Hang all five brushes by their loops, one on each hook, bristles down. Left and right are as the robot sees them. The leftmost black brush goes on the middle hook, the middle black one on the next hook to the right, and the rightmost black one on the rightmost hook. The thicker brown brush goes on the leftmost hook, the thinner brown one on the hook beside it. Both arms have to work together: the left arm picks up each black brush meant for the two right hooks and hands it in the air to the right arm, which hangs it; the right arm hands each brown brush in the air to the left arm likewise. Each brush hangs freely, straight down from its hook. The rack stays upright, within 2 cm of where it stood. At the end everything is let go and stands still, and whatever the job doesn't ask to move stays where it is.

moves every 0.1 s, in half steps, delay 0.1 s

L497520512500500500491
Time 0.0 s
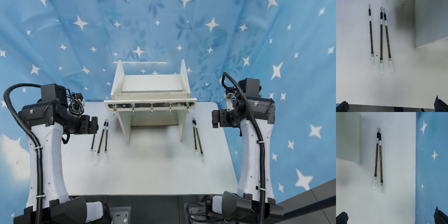C549 R558634353501587550600499501092 L419635346497588547600501505092

L495538523500500500491
L494574536498498499479
L494596543498498499483
L494612543497498498474
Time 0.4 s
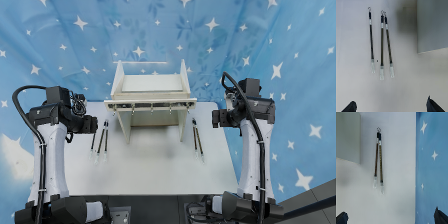C549 R558634353501587550600499501092 L418640351496587549600501505075

L495620544494498498481
L494624546494498498473
L494630546494496498481
L494628543498492499484
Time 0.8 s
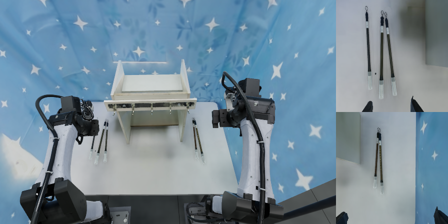C549 R558634353501587550600499501092 L415662362496587550600502505035

L494628543501488498492
L496618536498486496500
L496608528492486495500
L497586519486488496500
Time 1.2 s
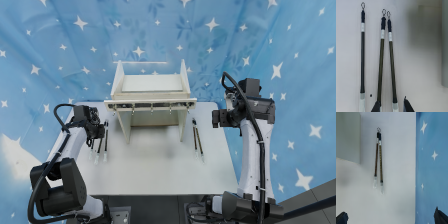C549 R558634353501587550600499501092 L413681371494585552599501510023

L498570515485490498500
L500546512488494497500
L499526513494496498500
L500504514
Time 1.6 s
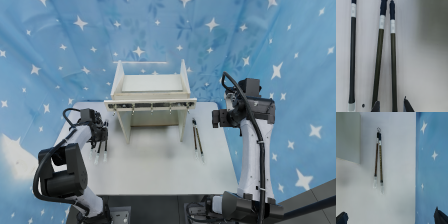C549 R558634353501587550600499501092 L413694373494590543599500514023

L499492516
L499488516
L499488516
L499488516
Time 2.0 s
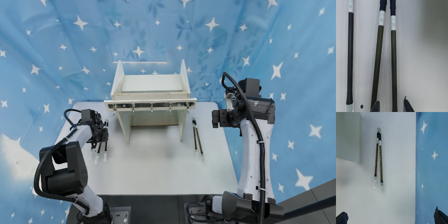C549 R558634353501587550600499501092 L413695372494591542599500514023

L500492514
L502496508
hold
hold
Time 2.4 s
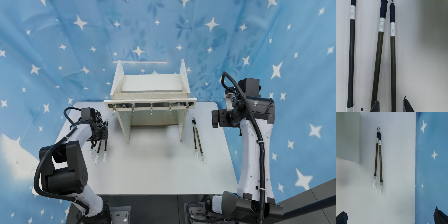C549 R558634353501587550600499501092 L413694374493590543599500515023

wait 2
L500512504496500500500
L500526507489500498500
L502542508485500498500
L504552505481502497500
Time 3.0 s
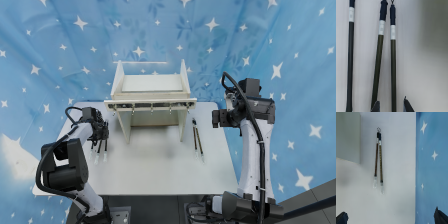C549 R558634353501587550600499501092 L413696376493591542599500515023

L503550502481502497500
L503546502481500497500
L501536498484500499500
L501532498487500499500
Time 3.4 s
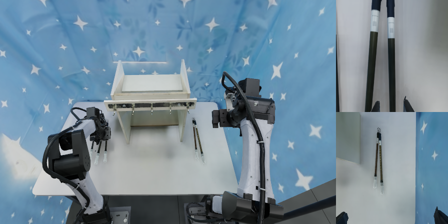C549 R558634353501587550600499501092 L413704378495595532599500514023

L499524494489500498500
L500520493491500499500
L500514493493500500500
L500512493493500500500
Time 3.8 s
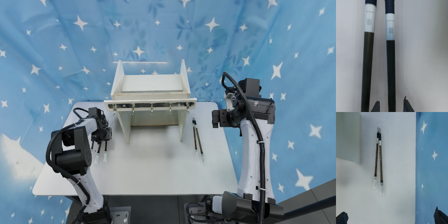C549 R558634353501587550600499501092 L413708379495596528599501514023

L501508491
L501508491
L501506491
L501506491
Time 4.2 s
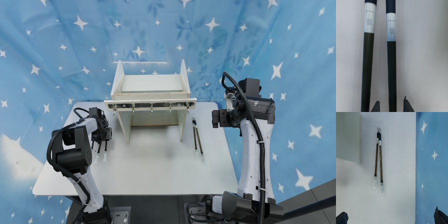C549 R558634353501587550600499501092 L413708379495596527599501514023

L502504489
L502504489
L502504494
L500502496
L500502496
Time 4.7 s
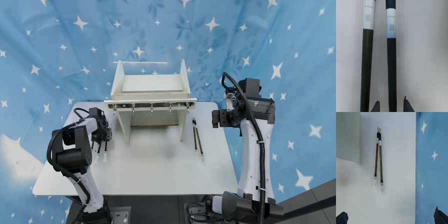C549 R558634353501587550600499501092 L413709378495596526599501514023

hold
hold
R478500505508496510500 L501502498500500500486
R456498510517494518500 L499502497500500500486
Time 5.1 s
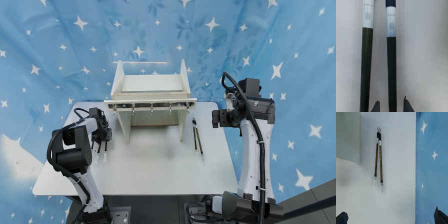C549 R558634353501587550600499501092 L413709378495596526599501514019

R420492510530488535495 L499502497500500500485
R390482506538484548495 L501502498500500500490
R369476497539478561494 L501502498500500500491
R361478492537474569500 L501502498500500500491
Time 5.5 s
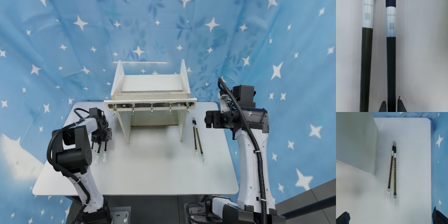C549 R548635357486576563599511508087 L413709378495596526599501514010

R363478484529468573494 L501488498503500499491
R367478474523464576500 L501474498507500500491
R372474466518458576494 L501440498512500500491
R377474455514454575500 L500406500515500502491
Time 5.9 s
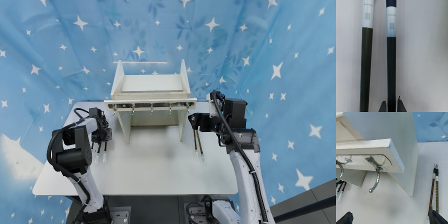C549 R528632358454550573588538529080 L413708378495596526599501514010

R390474446510448570495 L502396485516500501491
R403476440504446564500 L503404476517500499491
R418480438499444557495 L511400453520496491491
R430482439497444550500 L520400425522496483491
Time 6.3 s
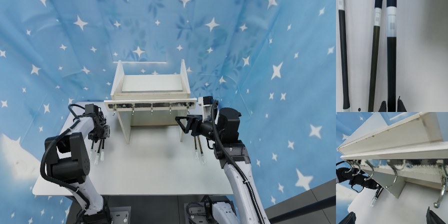C549 R513628354426519564562557554074 L414695374494595531599501514010

R443484440495444542494 L533388426535494468491
R452484441492446535495 L540376438550492456491
R460490448487448527500 L548376455555494447491
R465496454483450523500 L556380464558500442491
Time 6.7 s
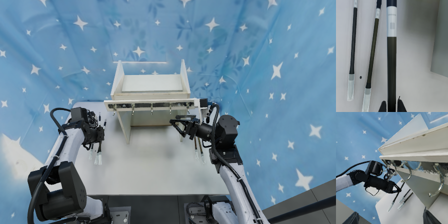C549 R505623348410496544533560573067 L417677362504587548597486517010

R470498462483452515500 L562378470563504443491
R476500468479456510500 L568374468564506444491
R480502475480460506500 L577366454565510447491
R482504479482462503500 L580364445566512449491
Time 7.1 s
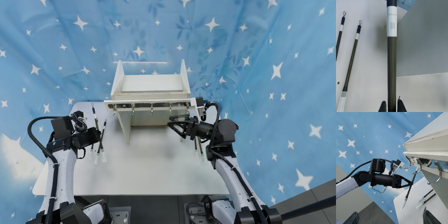C549 R501619343403487523511559580067 L423658357520563575591459509010

R484510488481466500500 L590370434563518450491
R487514494478472498500 L596380424557522451491
R489510498479478496500 L611406431545540453491
R491500499483484496500 L619428443536554454491
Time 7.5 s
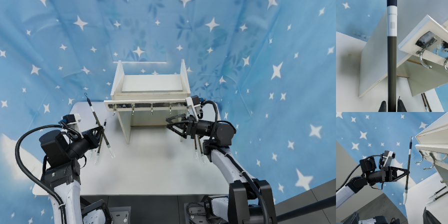C549 R499621342401487508498560580067 L435635348534523591582445483010

R492492497489488498500 L628456459521568459491
R494486498498492499500 L634482462506576464491
R494484498500494500500 L632496461499578471491
R496482500 L627506460493578477491
